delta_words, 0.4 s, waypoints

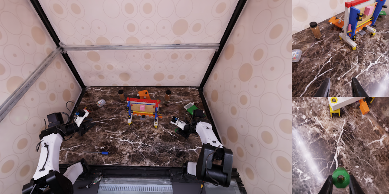R 212 804 371, -41 87 29, 53 -3 85, 25. L -340 681 373, 62 49 61, 70 1 -72, 37. Camera 885, -1 77 64, 100 1 0

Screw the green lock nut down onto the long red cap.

R left 52 up 132 away 54 tipnear 4 cw 14 tipright 2 close 25 L right 78 up 15 away 102 tipnear 1 cw 28 tipleft 1 open 1
